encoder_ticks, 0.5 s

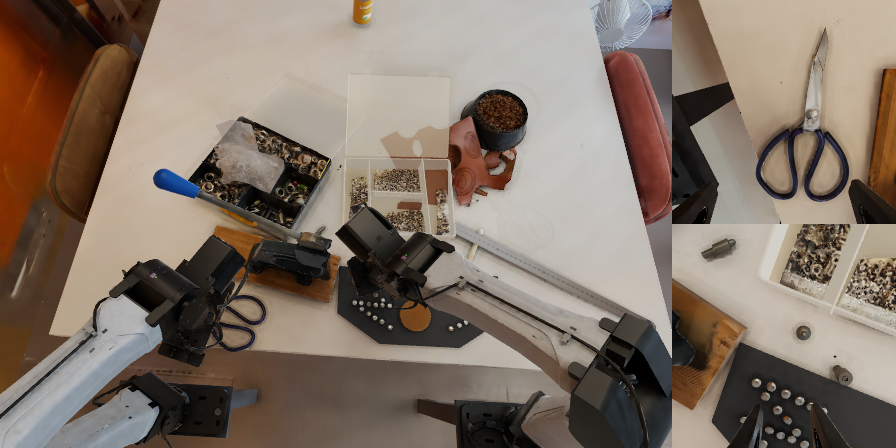R joints 49 101 70 -43 7 26, 262 -37 65, 26 13 -96, 38 -92 -2, 35. L joints -29 67 44 -70 -7 -104, 147 252 77, 2 13 -99, 96 -26 -1, 94. Camera 58 25 779, 38 1 -93, 5 -100 1
2607,3201,2843,1558,2124,2339,35,1714,2811,2550,1255,1968,860,94

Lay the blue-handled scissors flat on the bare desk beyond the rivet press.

2616,3209,2852,1562,2146,2355,34,1714,2815,2552,1250,1967,861,95
